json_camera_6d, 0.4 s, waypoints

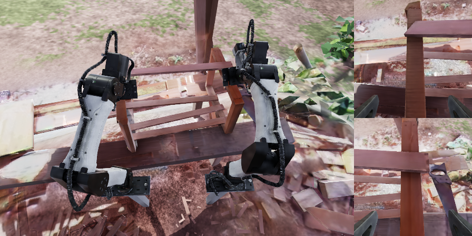R 236 -177 807, -9 -21 97, 98 -16 6, 92. L -226 -105 745, -24 -11 96, 97 -9 23, 92. Camera 914, 0 -50 -86
{"right": {"position": [0.236, -0.177, 0.807], "rotation": [-0.147, -0.964, -0.220, 0.985, -0.164, 0.060], "gripper": 0.092}, "left": {"position": [-0.226, -0.105, 0.745], "rotation": [-0.060, -0.989, -0.133, 0.968, -0.090, 0.233], "gripper": 0.092}}

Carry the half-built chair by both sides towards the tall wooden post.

{"right": {"position": [0.234, -0.177, 0.802], "rotation": [-0.153, -0.960, -0.233, 0.981, -0.176, 0.078], "gripper": 0.092}, "left": {"position": [-0.226, -0.103, 0.739], "rotation": [-0.070, -0.985, -0.155, 0.966, -0.106, 0.237], "gripper": 0.092}}
